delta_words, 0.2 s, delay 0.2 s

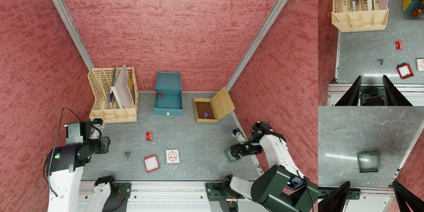R 483 709 223, 7 100 3, 98 -7 20, 91. L -262 565 224, 0 86 51, 100 0 1, 48. Camera 799, 1 78 63, 100 -1 0

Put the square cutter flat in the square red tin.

R left 4 down 16 near 7 tipnear 2 cw 1 tipleft 4 open 1 L right 0 tipaway 0
